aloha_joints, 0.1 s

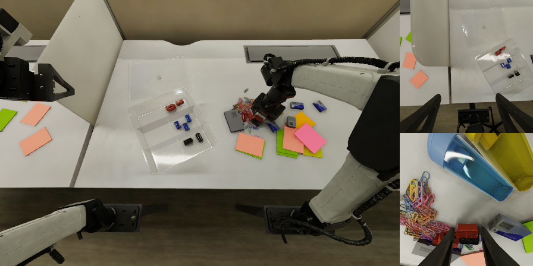R joints 11 117 83 -54 0 52, 374 -238 19, 2 1 -100, -67 -75 -2, 45. L joints 12 77 97 -84 7 12, 275 348 296, 46 -2 -89, -3 -100 1, 94. Camera 57 5 554, 41 1 -91, 1 -100 -1
[0.206, 1.344, 1.695, -1.460, 0.118, 0.205, 1.00, 0.189, 2.039, 1.440, -0.950, -0.004, 0.916, 0.48]

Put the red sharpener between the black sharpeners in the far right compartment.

[0.206, 1.344, 1.695, -1.460, 0.118, 0.205, 1.00, 0.198, 2.062, 1.447, -0.956, -0.009, 0.942, 0.49]
